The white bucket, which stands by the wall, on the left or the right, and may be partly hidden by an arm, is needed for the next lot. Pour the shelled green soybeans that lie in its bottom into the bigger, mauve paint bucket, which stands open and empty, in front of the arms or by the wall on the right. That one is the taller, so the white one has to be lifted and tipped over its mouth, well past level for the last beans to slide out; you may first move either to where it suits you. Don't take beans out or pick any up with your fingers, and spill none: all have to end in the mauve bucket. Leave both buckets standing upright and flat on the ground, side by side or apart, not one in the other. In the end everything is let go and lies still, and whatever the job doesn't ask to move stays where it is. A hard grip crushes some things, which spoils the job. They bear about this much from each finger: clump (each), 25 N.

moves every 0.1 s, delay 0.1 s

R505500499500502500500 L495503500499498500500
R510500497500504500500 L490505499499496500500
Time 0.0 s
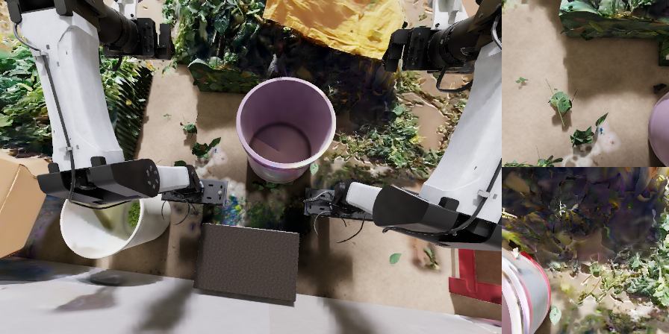C576 R576603331504588547600499492095 L438607347504590544600500491095

R524500492500510500500 L478512497497490499500
R535500488500515500500 L466519495495484499500
R545500481500520500500 L451526488493476498500
R550500476500523500500 L442531483492471498500
R545500475500521500500 L436535473491466497490
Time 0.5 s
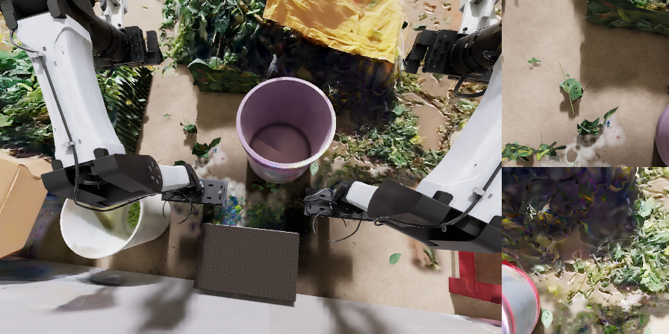C576 R591603325515588545595499470095 L424614343496593537599498514095

R537500477500518500500 L436536467492465497490
R524500484500512500500 L440536460492464496489
R515500489500508500500 L444536455492464496494
R507500494500504500500 L451536448493464495490
R504500497 L456537444492463494493
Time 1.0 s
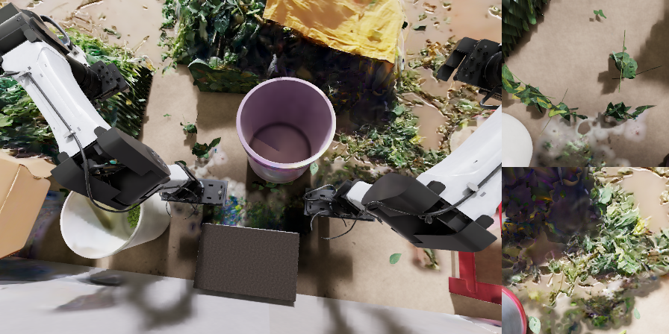C576 R601603318523588542588499453095 L399629326487597521580497560077

R502500499 L464539439492463493491
L470540437492464492494
L480541439492466491494
L487540442492468490500
L495534452493474490500
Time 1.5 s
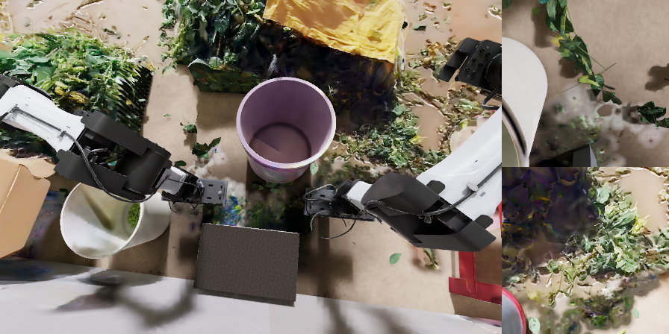C576 R602603318523588542588499453095 L386647298494600504538499592066

L499529459494478491500
L502521472496485493500
L504515480497489494500
L504509489498494496500
L504506494498496497500
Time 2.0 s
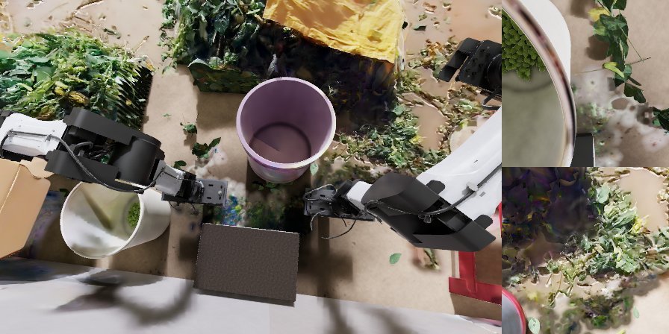C576 R602603318523588542588499452095 L385653289499600500522500598066

L505505496498498497500
L506504496498498497500
L506504497498498497500
L507504497498498496500
L506503497499499497500
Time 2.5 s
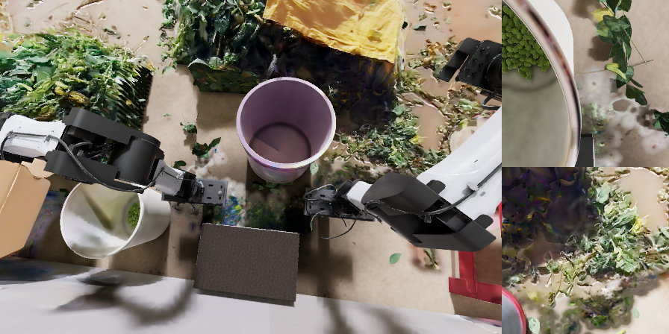C576 R602603318523588541588499452095 L385653289499600499521501598066

L504502498
L503501499
L502500499
L502500499
L502500499
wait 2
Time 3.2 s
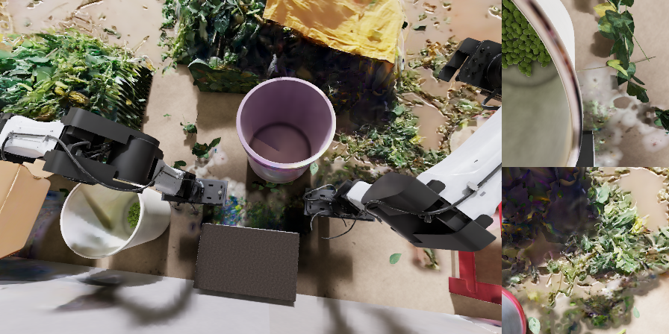C576 R602603318523588541588499452095 L386654288501600499520501598066

hold
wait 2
L487505501501500505500
L474511501502500510500
L475528501502500509490
L480542500501501507490
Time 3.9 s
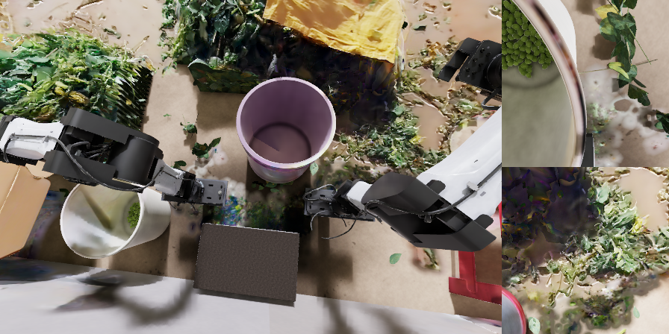C576 R602603318523588541588499452095 L384659287498600499519501598059

L489546500500501503486
L493542501500502502491
L491529502501501503488
L491522502501501504493
L493510501500501503460
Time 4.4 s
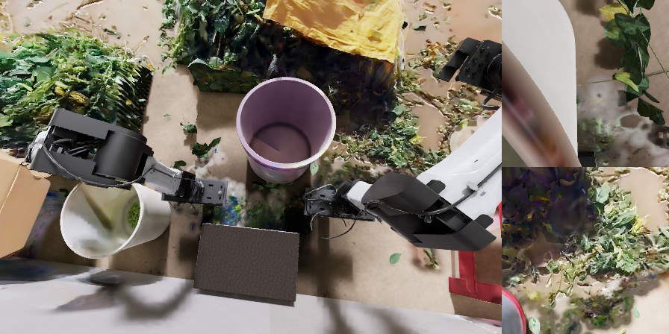C576 R602603318523588541588499452095 L386674287501600499519501598031

L498503500500501500460
L498499501500501500479
L498499503
L498499504
L498499504
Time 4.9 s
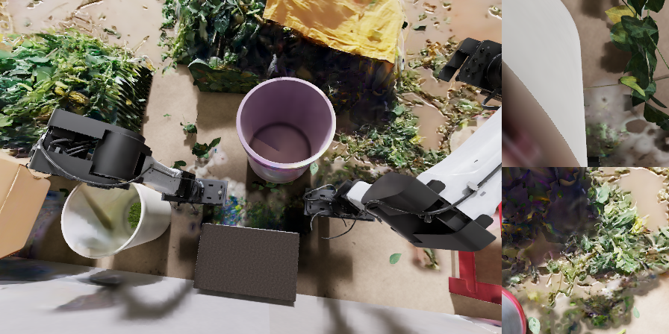C576 R602603318523588541588499452095 L385674286501600497519503598005

L498499504
L498499503
L498499503
L498499503
L498499503
L499499503
L499499503
L499499502
L499499502
L499499502
L499499502
L499499502
L499499502
L499499502
L499499502
L499499502
L499499502
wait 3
L496496494496500502496
L493492486491499504496
L493480481488496505496
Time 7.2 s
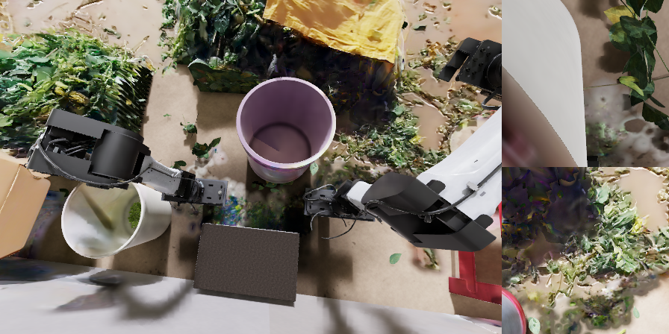C576 R602603318523588541588499452095 L385674286502600498519502598005

L494469476484492506496
L498452479477493507496
L502439481470494507496
L510428492466504509496
L516424498464511510496
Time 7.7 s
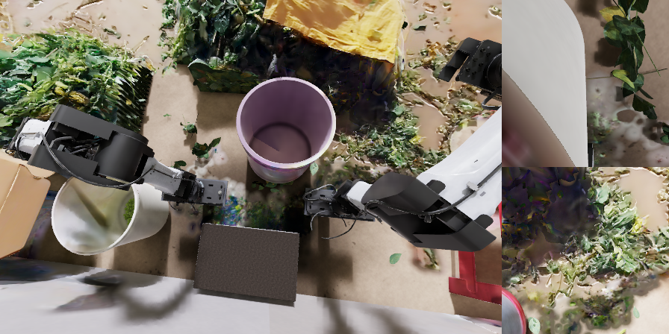C576 R602603318523588541588499452095 L385660292500600491519509598005

L521431515475512510496
L522439528485509510496
L521450538497503508496
L521458546504499506496
L525465551509495501496
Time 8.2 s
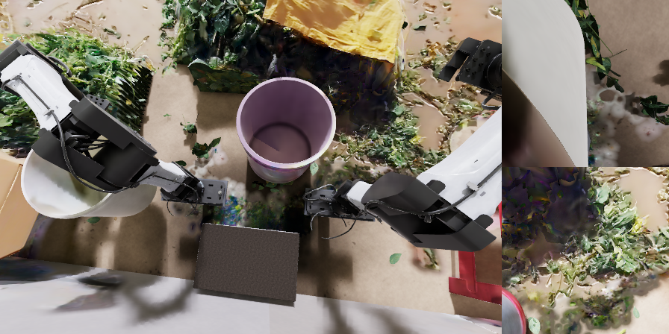C576 R602603318523588541588499452095 L395638317492600494538509592005

L528469555511493497496
L532469556513492493496
L534467557515491490496
L525468554514488490496
L515470553514485489496
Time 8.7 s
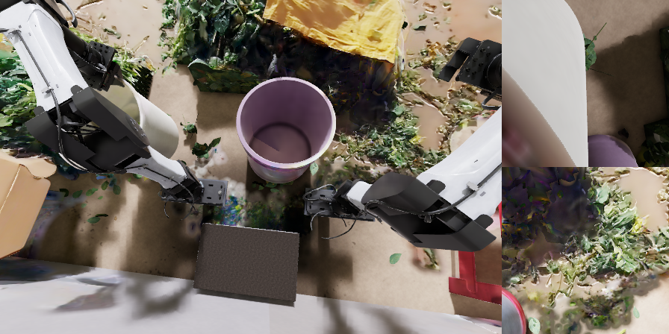C576 R602603318523588541588499452095 L410625346508598520535478591005

L498478535510482495496
L486484520507481500496
L487489505503484504496
L490489500502488506496
L491492498501491506496
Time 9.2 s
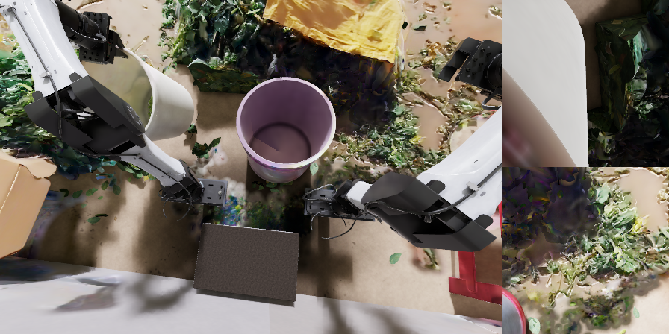C576 R602603318523588541588499452095 L412620357514594531519467592005

L490492497501494507496
L489492497501495508496
L489492497501495508496
L489492497501496508496
L488492497501496508496
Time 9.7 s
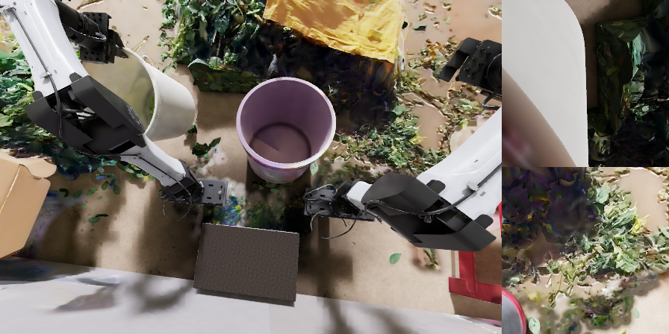C576 R602603318523588541588499452095 L412620357514594531516467593005

L489492497502496508496
L491492498502497507496
L494492498502498505496
L497495499501499503496
L499498500
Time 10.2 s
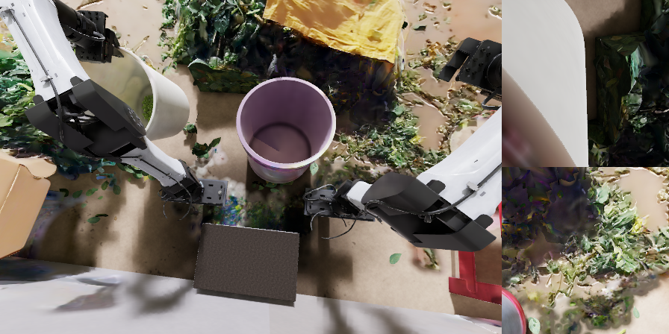C576 R602603318523588541588499452095 L410618356507594532516467593005

hold
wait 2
L505496504503501499496
L510492507506502498496
L524480514514503497496
L537468521521505496496
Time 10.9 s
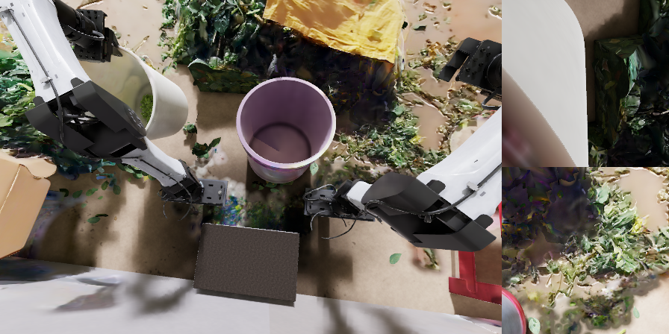C576 R602603318523588541588499452095 L410617357506594535516465592005

L557452525529508493496
L569442528533510490496
L577435525535511489496
L579430524537512488496
L579425521539513487496
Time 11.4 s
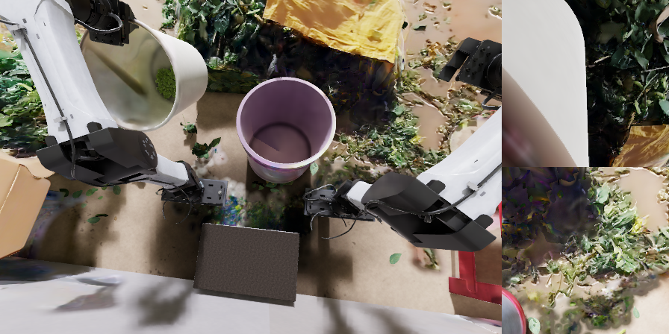C576 R602603318523588541588499452095 L436596360516577562523436573005

L578419521541514486496
L578413518543514485496
L580407516545515484496
L581406508546514482496
L581404502546514479496
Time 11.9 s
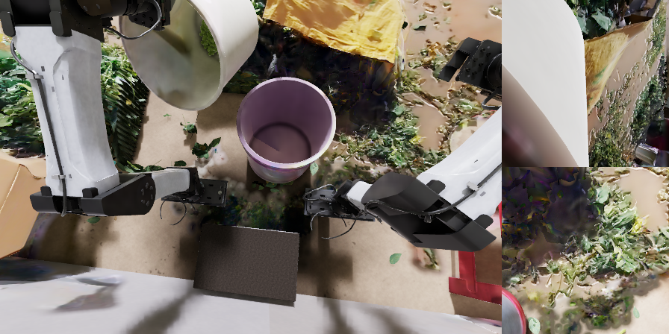C576 R602603318523588541588499452095 L473575357543546577523411540005

L579410492544513476496
L578412485542512473496
L576418477539512471496
L573419471537512468496
L564420467535510465496
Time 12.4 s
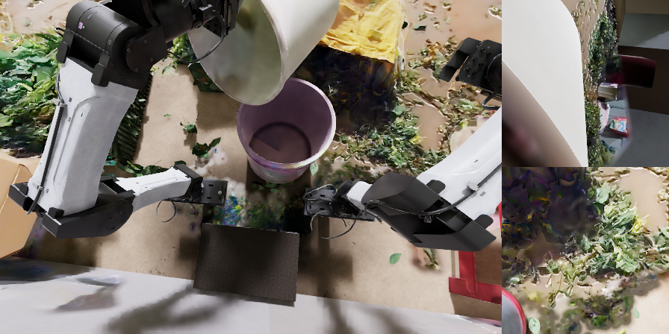C576 R602603318523588541588499452095 L504569345565526571517403519005

L555418464534509461496
L536417463533506458496
L522415461533505455496
L502416459534503452496
L486418456534503450496
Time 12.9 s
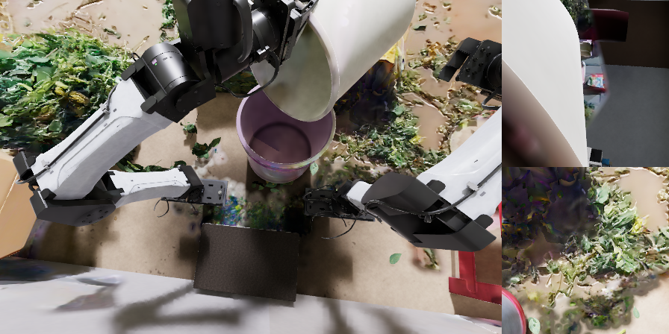C576 R602603318523588541588499452095 L524570333577508563506400505005

L468423454535501448496
L455427451536501447496
L444432448538501445496
L434436445539501443496
L427442443540500442496
